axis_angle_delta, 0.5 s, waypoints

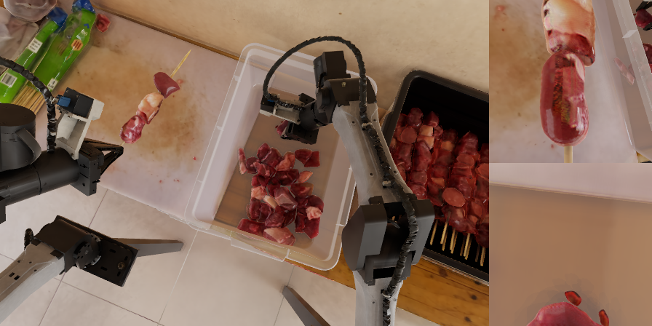R 439 -3 21, -8 42 -91, 99 13 -2, 44. L 206 256 220, 61 -28 -74, -13 -96 26, 3. Camera 148 -7 742, 23 9 -97, 38 -93 0

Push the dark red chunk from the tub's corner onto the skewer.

right position: -1.0 -1.0 4.1; rotation: 0.66 -0.73 -0.18 7.6; gripper: 4.0
left position: 0.1 -0.6 0.0; rotation: 0.00 -0.02 -1.00 4.7; gripper: 0.0
